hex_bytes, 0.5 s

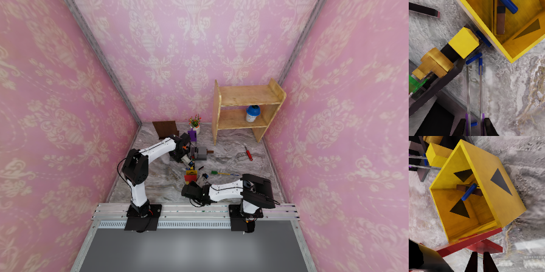R -85 834 248, -40 75 53, 66 64 -39, 7. L -149 817 413, 7 100 -3, -65 2 -76, 18. Camera 898, 0 79 62, 100 0 0

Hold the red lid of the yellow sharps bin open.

800800800800800800EE38037FD7FF814802809CE7
